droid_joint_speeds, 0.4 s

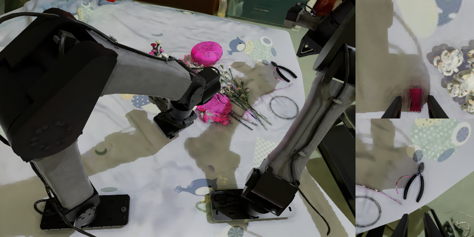R joints -33 131 125 -74 -12 -80, 427 -431 120, 26 10 -96, 73 -68 12, 23. L joints -51 103 60 -46 -11 -87, 218 -10 17, 16 13 -98, 59 -81 -1, 36. Camera -80 -2 562, 52 -4 -85, -5 -100 2

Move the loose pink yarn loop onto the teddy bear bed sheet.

[0.00, 0.00, 0.00, 0.00, 0.00, 0.00, 0.76, 0.00, 0.00, 0.00, 0.00, -0.01, 0.00, 0.61]
